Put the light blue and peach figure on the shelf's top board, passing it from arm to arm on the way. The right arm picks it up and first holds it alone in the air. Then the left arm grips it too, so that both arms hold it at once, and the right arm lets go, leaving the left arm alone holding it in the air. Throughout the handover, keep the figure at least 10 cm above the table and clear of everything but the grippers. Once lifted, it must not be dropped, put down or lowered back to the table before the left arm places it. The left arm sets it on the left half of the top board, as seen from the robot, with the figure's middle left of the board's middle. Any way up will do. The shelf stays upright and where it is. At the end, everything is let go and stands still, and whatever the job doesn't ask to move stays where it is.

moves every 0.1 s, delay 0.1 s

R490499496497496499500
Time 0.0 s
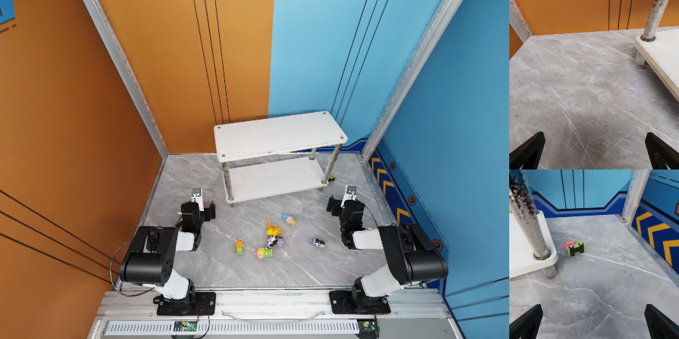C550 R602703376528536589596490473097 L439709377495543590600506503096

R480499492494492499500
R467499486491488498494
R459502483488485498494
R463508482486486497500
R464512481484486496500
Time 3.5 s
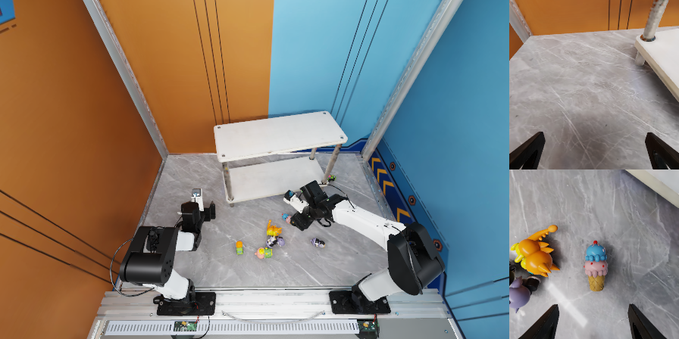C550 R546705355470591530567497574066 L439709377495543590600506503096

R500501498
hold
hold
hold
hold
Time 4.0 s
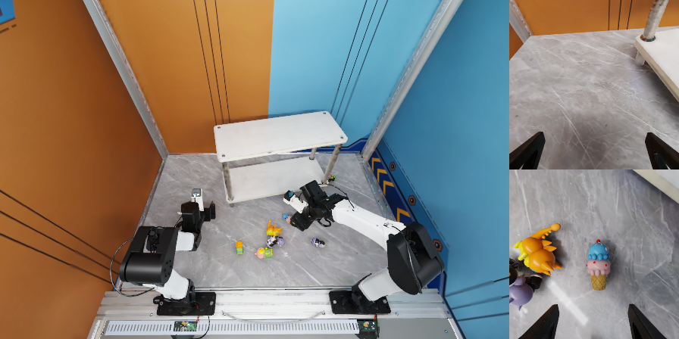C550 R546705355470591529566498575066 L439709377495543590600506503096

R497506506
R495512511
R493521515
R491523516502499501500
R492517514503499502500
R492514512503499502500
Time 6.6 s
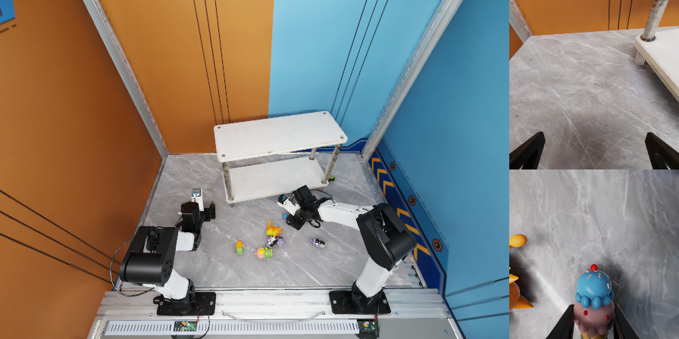C550 R542722361470591528565499576034 L439709377495543590600506503096

R500499501500500500490
R501499501500501500490
R501499501500501500490
R501499501500501500490
R501499501500500500495
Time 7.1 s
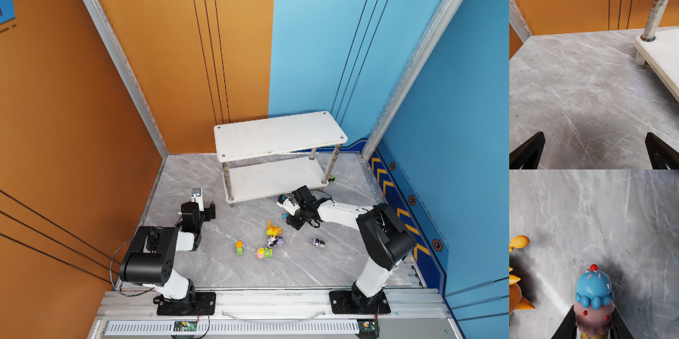C550 R542722361469591528565499576029 L439709377495543590600506503096

R501499501500500500495
R501499500500500500495
R500499500500500500505
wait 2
R500488500 L505491496498503499500
R499476500501499500500 L511483492497506498500
R494457499506495500500 L519467486495510496500
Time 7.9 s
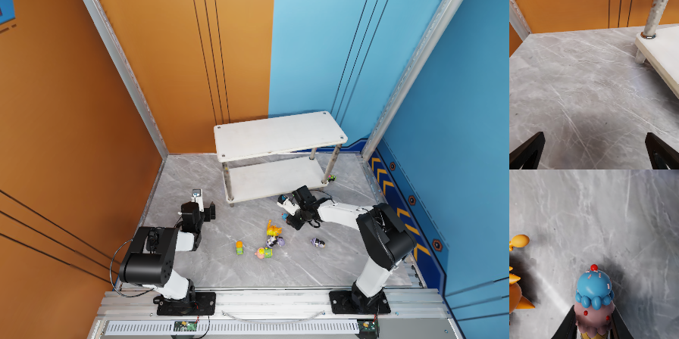C550 R542722360470592526565499576029 L440709375496545589600505502096

R488439500511491501500 L527456482494514495500
R479427498517486502500 L534451476491516494493
R472424495519483502500 L539455469487517494493
R471432491519482501500 L541461463484518494494
R472438491519482500500 L540464460482517494500
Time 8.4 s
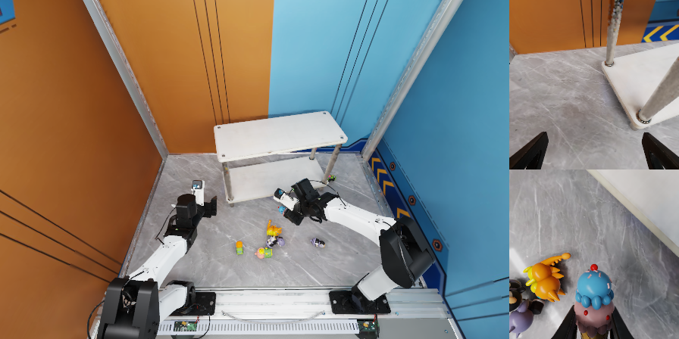C550 R533698359462585537552487584029 L452684370515545588599499483089

R475444493520482499500 L537465460481517494500
R476446495521482500500 L536465461482516494500
R477447497522481501500 L534466463483516494494
R478447498523481502500 L532468465484516494494
R479448499524481502500 L530469468484516494495
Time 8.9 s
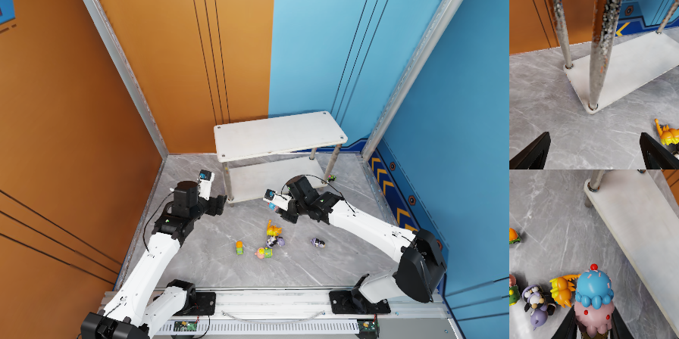C550 R523682356452577543531469590029 L466666359536555576593490464082

R479448500525481503500 L529471472485516494500
R480448501526480504500 L528475474485517493500
R480448502526480505500 L527477475485517493500
R480448501526479506500 L526477477486518493494
R478449500526478507500 L526477478487518493494
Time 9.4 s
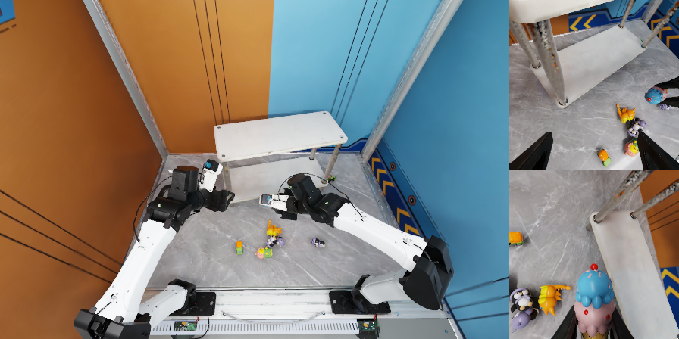C550 R518671355443567547510448585029 L476653353552562559584477450078

R479450499527477507500 L525479478488519493495
R479451498527477508500 L525481478489519493500
R481454498527477508500 L524483480489520493500
R483457497526477507500 L524483481489520493500
R486462497524479507500 L522486483490519493494
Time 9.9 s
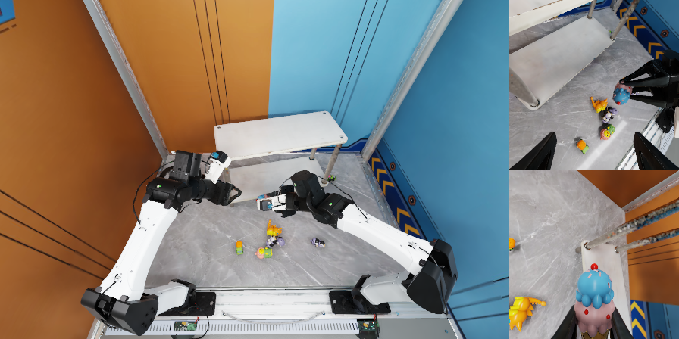C550 R511661353428553544491429570029 L485646350567564539570464439074

R490467498522482506500 L518489483492516494494
R492471498519485506500 L515492483493514494500
R494475497516488505500 L512492485495511495500
R495478497513490505500 L512493488496510495500
R495480497512491505500 L512494491496509495500
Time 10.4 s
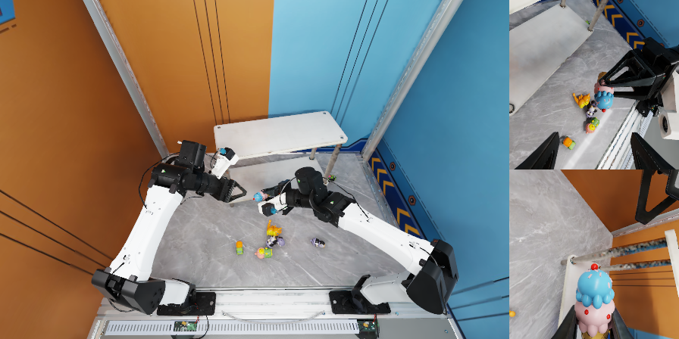C550 R508655353419544539482418554029 L489644348574563524560456433068

R496480498512491505500 L513495492496509495500
R496482498510493504500 L511495493497508496500
R498484499508495504500 L509495493498506496500
R499486499506497503500 L506493493499505497500
R499487500505498504500 L504493493499504497500
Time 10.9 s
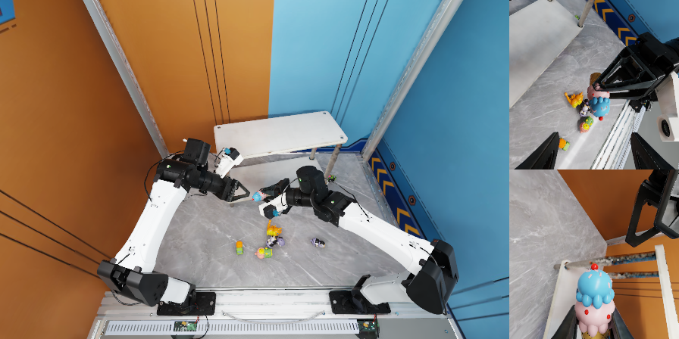C550 R507653352416540537480414547029 L492645347576562518555452432068

R500487501504498504500 L504493494499503497500
R500487501504499504500 L504494494499503497500
R500488501504499503500 L503495495500502498500
R500489500504499503500 L502497497
R500491499503499502500 L501498498
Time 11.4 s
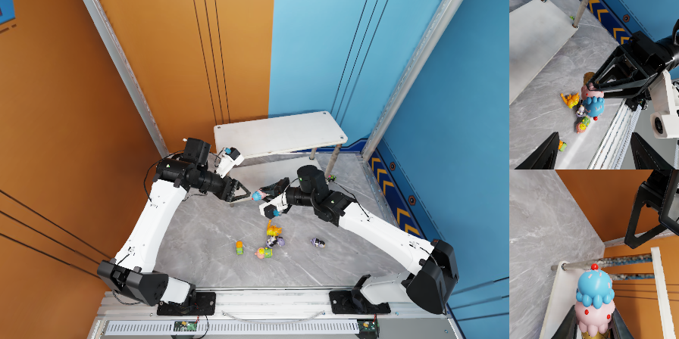C550 R506652352415538536480413545029 L493644346578561516553451431068

R500493499
R501496499
hold
hold
hold
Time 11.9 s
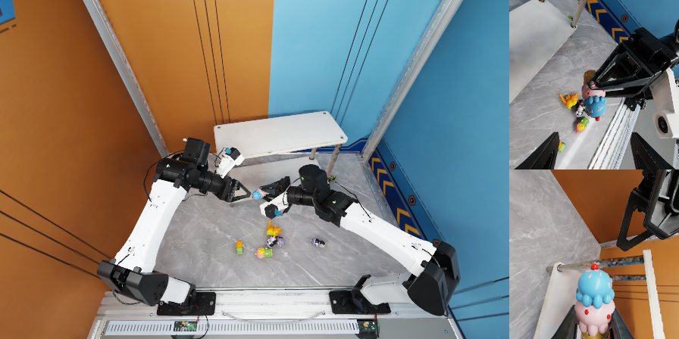C550 R507650352414536537481412543029 L493643346578560516552451430068

hold
L506505502
L513511503
L518516505
L517519507
L513514510501496501500
L508509510502496500500
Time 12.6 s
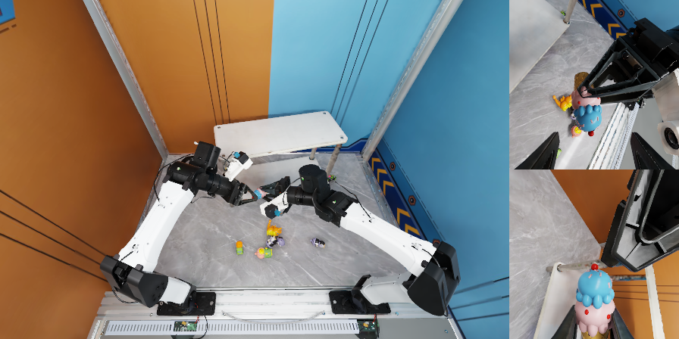C550 R507650352414536537481412543029 L500648345579561512549450429068

L506507510502496500500
L505509509501496501500
L506509507501496501500
L506510507501496501500
L505511507501496501500
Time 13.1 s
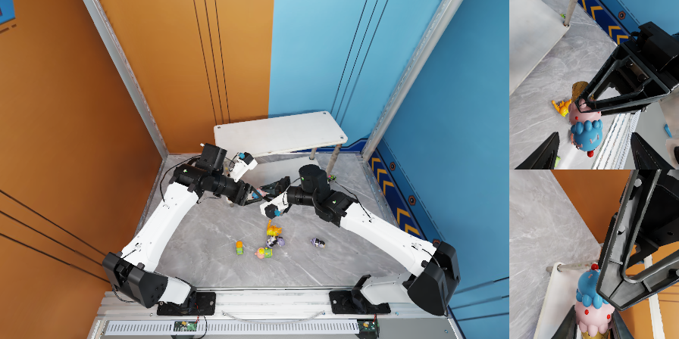C550 R507650352414536537481412543029 L503650346579560513550450429068

L505510508501496501500
L503507507501496501500
L501505507501497501495
L499505506501497501495
L498506506500497501490
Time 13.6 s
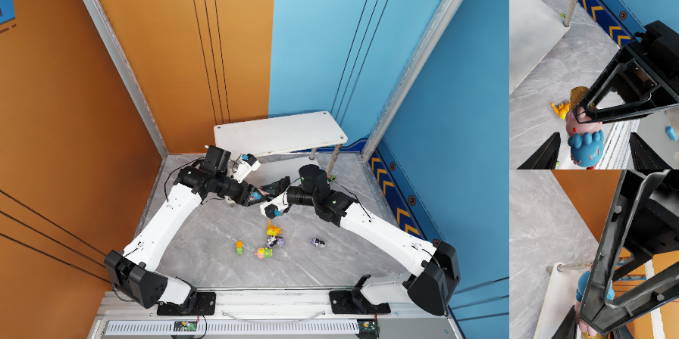C550 R507650352414536537481412543029 L505651346579560514550450429064

L498506506500497501490
L498506505500497501490
L498506504500497501490
L499503503500498501490
L499500502501499500490
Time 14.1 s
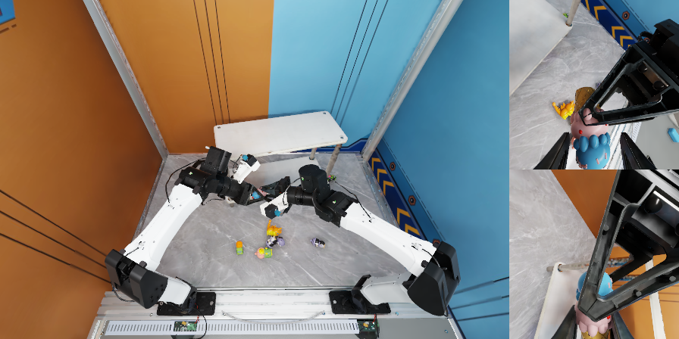C550 R507650352414536536481412543029 L505653347578561515552451430045

L499498501501499500490
L500498500501500500490
L500499499500500500490
L500498498500500500490
L500498499500500500490
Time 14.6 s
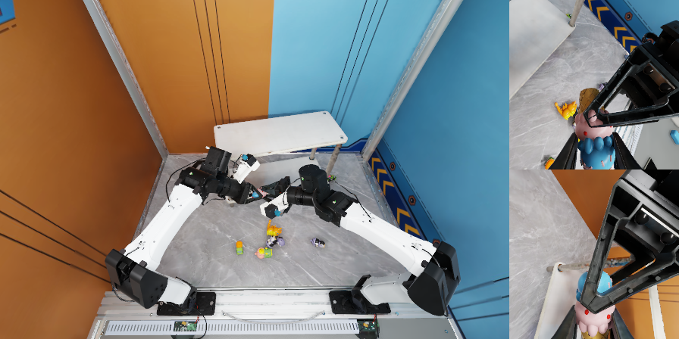C550 R507650352414536536481412543029 L505653348578561516553451430031

L500498499500500500490
L499499499500500500490
L499499499500500500495
L500498499500500499495
L500498498500501499495
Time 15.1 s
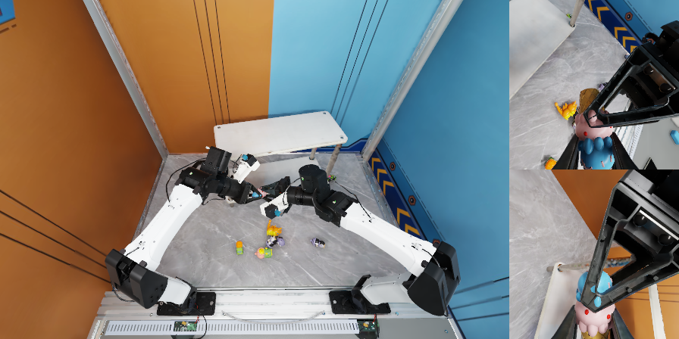C550 R507650352414536536481412543029 L505653348578561516553451430029

L500498498500501499505
L500499498
L500498498
L500499498
L501499498
L501499498
L500499498
L500499498
L500499498
L501499498
L500499498
hold
R500500501500501500531
R500500501500501500531
R500500501500500500519
L499505505
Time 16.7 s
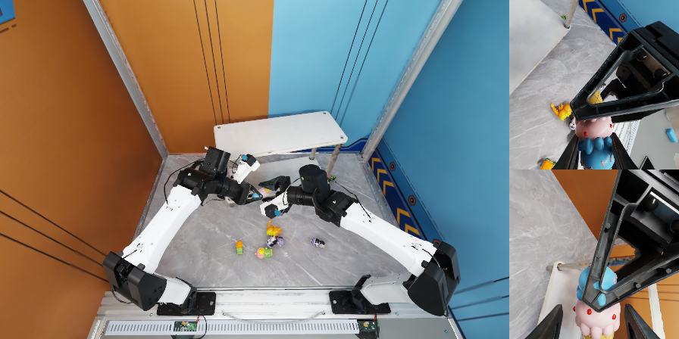C550 R507650352415536537481412543059 L505651346580558514550450429029

L499507506500498503500
L499507506500498503500
R506497496 L499507506500498503500
R514494493 L499507506500498503500
R526489487 L499500512502496503500
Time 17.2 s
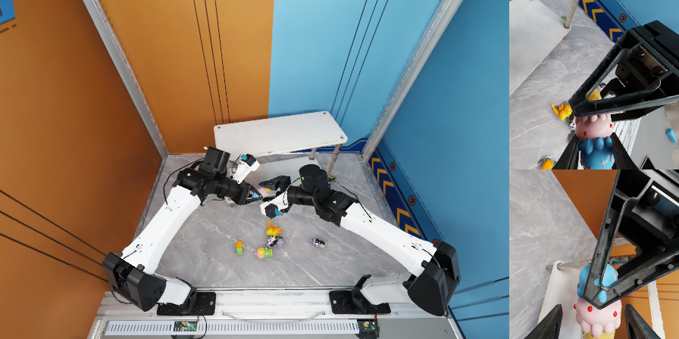C550 R508649353415536538482412543059 L505651347579559515551451429029

R534486481 L499492517504494504500
R534490478 L499478525507491504500
R530496478497497498500 L499464530511488504500
R521506482495497497500 L498465525510489503500
R516510485495497497500 L496467524508489503500
